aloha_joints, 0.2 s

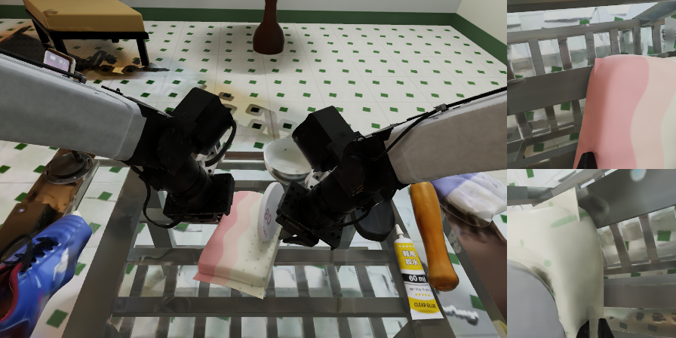R joints 30 93 46 -22 -14 56, 268 -81 40, 18 39 -90, -36 -83 -43, 8. L joints -37 103 61 -27 6 -30, 302 33 49, 23 -29 -93, -18 -95 26, 0. Camera -34 -2 480, 72 -5 -69, -4 -100 3
[-0.649, 1.798, 1.070, -0.475, 0.097, -0.519, 0.00, 0.515, 1.627, 0.811, -0.391, -0.249, 0.974, 0.09]

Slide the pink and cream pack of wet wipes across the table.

[-0.591, 1.803, 1.079, -0.469, 0.166, -0.468, 0.00, 0.438, 1.526, 0.771, -0.469, -0.318, 0.890, 0.15]
